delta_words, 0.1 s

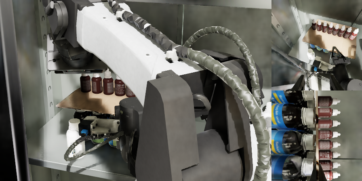R -22 411 844, -11 2 99, -1 -100 2, 1. L -103 235 691, -6 55 84, 100 0 7, 41. Camera 526, 0 39 92, 100 0 0

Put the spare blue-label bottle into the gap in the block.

R left 3 down 7 away 1 tipaway 0 close 1 L close 1
